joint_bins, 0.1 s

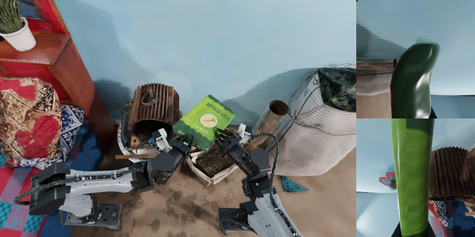R joints 15 39 18 23 -26 94, 259 -160 674, 75 67 5, 0 7 -100, 20. L joints -72 84 50 29 -39 -93, 233 -72 681, 83 -55 -7, 6 -5 100, 19. Camera -119 -26 1373, 52 0 -85, 3 -100 1

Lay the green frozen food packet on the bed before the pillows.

128 127 128 128 128 128 15 128 128 128 128 128 128 8
